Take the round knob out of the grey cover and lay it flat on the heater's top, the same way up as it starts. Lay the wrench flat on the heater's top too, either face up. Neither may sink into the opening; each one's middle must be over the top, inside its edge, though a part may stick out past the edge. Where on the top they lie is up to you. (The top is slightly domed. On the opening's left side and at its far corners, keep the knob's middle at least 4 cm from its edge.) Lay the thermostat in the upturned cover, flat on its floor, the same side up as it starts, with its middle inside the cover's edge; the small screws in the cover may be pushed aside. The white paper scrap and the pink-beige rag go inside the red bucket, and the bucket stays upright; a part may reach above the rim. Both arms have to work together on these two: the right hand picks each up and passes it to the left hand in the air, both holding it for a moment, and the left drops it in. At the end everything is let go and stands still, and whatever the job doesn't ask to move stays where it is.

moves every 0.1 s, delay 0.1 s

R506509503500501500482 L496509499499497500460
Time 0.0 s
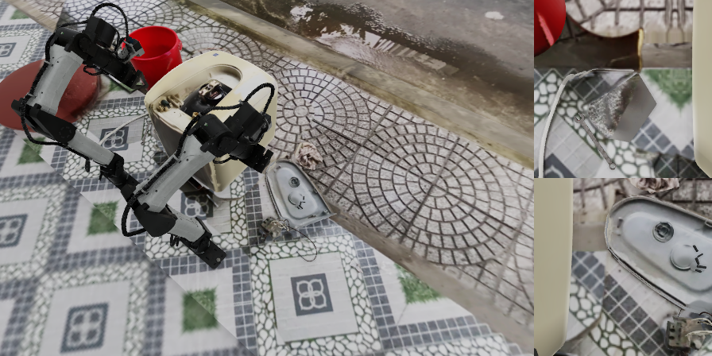C561 R492669368530587539580499440094 L383670450528588539580501439094

R513518505500503501482 L491518497498494500460
R525538508500506501490 L482536493496487500467
R535552511500509500500 L475544490498481500487
R542563513501511499500 L470551488499477500493
R546565515503513497500 L470553490501475500500
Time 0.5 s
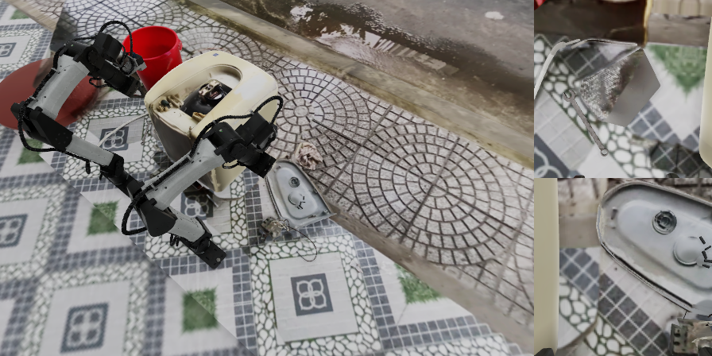C561 R497683369527590534577501437077 L378685445522592532585498448043

R549563518505514493500 L471555492503473500500
R551561520507514490500 L472556493504472500500
R551559522508514488500 L473554494506472499500
R551557522508514487500 L473552496508472499500
R546543520508512487500 L479539500509476499500
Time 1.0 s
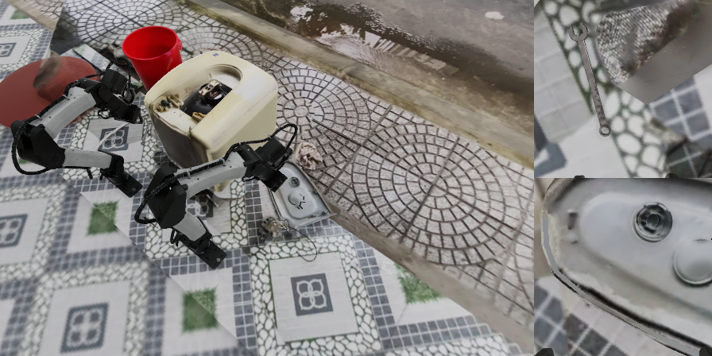C561 R510718373532590529567501425077 L366716435508594532598499479043

R540529518508510487500 L484527503510480499500
R530509514507507488500 L491509509509486499500
R522498510506505491500 L494500510508491499500
R514494506504503494500 L496495509506495499500
R509497503502503496500 L496496506504497500500
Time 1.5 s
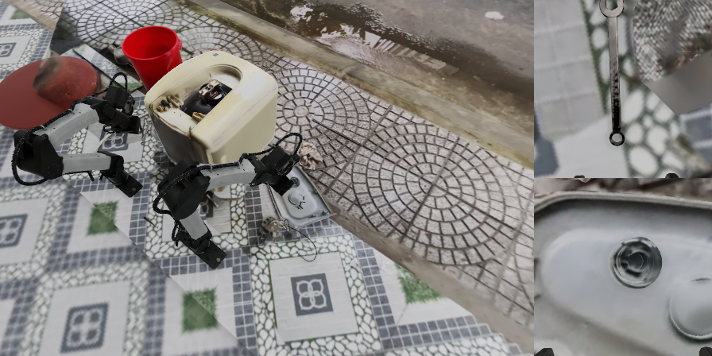C561 R518726377541585532561500421077 L363723435503593538600499493043

R506499501501502497500 L496497503503497500500
R505500500501502498500 L497497502503498501500
R504501499 L497498502502498501500
R502502499 L497499501
R501502499
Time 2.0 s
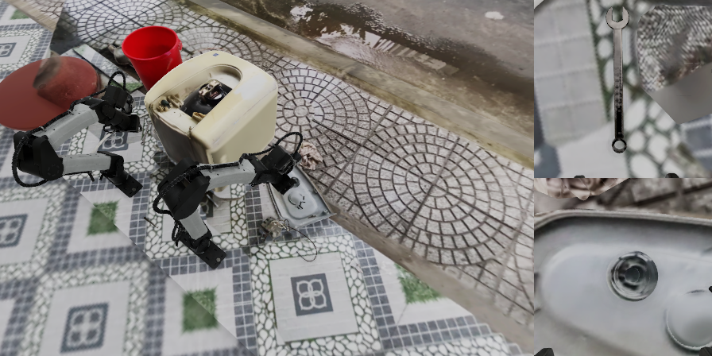C561 R520725378544584533560499420077 L362722436502591540600499496043

R500502499
hold
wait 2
R506507504500500499500 L500507502502500499500
R513514508501500498500 L500514504505500499500
R523523514502501497500 L499527508508501499500
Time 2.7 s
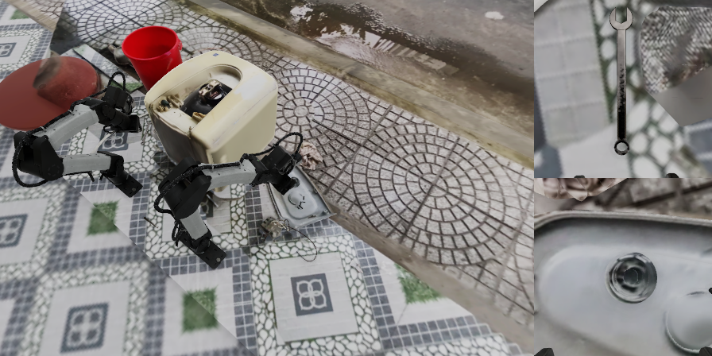C561 R521727378544584532560499420077 L362724436502591541600500497043

R531527519504501495500 L500534515512501499500
R530522518505501494500 L500533519512501499500
R527513517505501493500 L502526522512502499500
R522503515506500492500 L504516524510503499500
R518501513505500493500 L505512522508503500500
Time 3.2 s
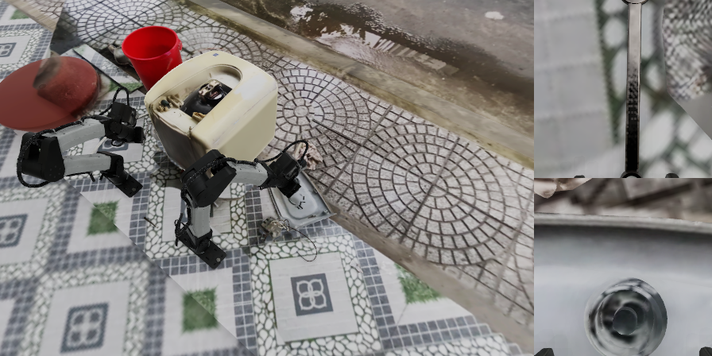C561 R527741382545584532559499419077 L360740437501589546600499499043

R514501510504500495500 L505508518507503500500
R510503507503500497500 L504507514506503500500
R507500505502500497500 L503505511504503500500
R506498504 L503504509503503501500
R503498503 L502503506501503501500
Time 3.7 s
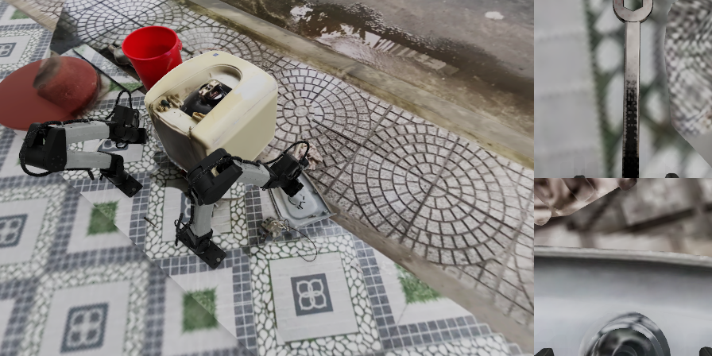C561 R531742384548581534559499419077 L361744441502586551600499499043

R502499502 L502503502500503501500
R502499501 L502503500499503501500
R501499501 L502503499499503501500
L502503499499503501500
L502503499499503501500
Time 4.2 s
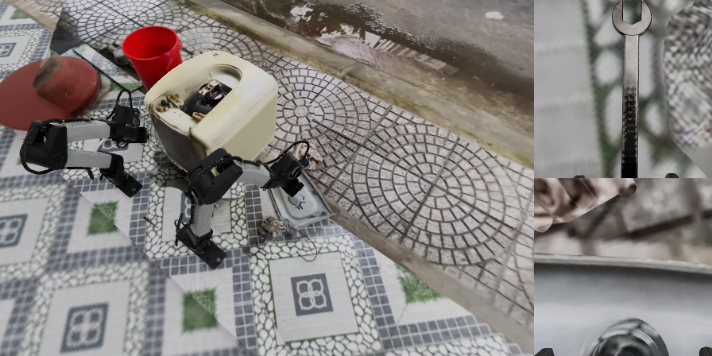C561 R531742384549580535559499419077 L361744442502585552600499498043

R501500501500500500460 L501503498499503501460
R501500501500500500460 L501503498499502501460
R501500501500500500460 L502503497498502500480
R501499501500500500460 L502503497498501499488
R501499501500500500460 L501503497498501499488
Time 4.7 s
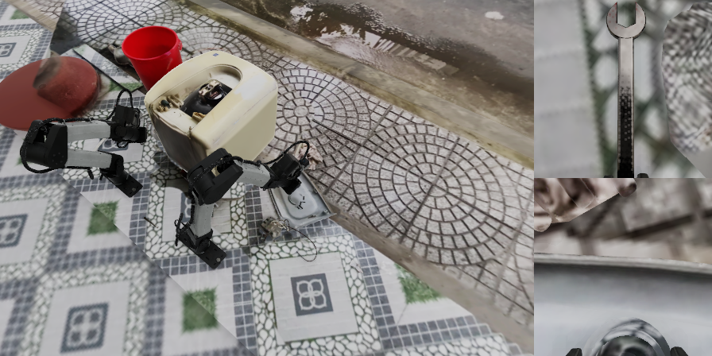C561 R531742384549580535559499419047 L361744443502585553600500497013

R501499501500500500460 L501503496498501500488
R501491501 L501495497499501500490
R501483501 L501488497500500499490
R501469501 L500473497
R500455500 L500458499
R499450500 L502453503501500499490
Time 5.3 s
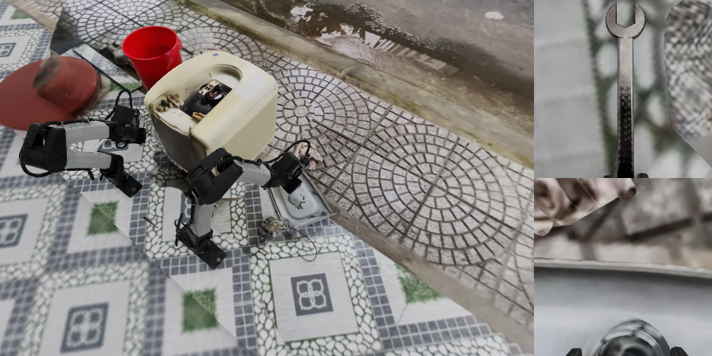C561 R532741385548581534559499419047 L360743441501586551600501496013

R498449499 L502455506501500499490
R497463498 L501471501
R494477496 L500482500
R494485496 L501486501
R495485497 L502484505503500499490
